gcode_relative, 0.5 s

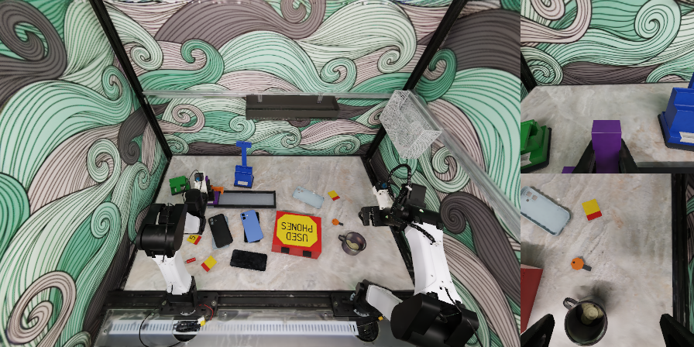R 266 -367 189, 52 2 -85, 6 -100 1, 93. L 462 302 124, 99 0 -17, 0 -100 -2, 20. Camera -120 60 894, 64 0 -77, 0 -100 1

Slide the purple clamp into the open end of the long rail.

T2 G91 G1 X-0.2 Y-5.1 Z0.2 A0.0 B0.3 C-0.6 S0.0
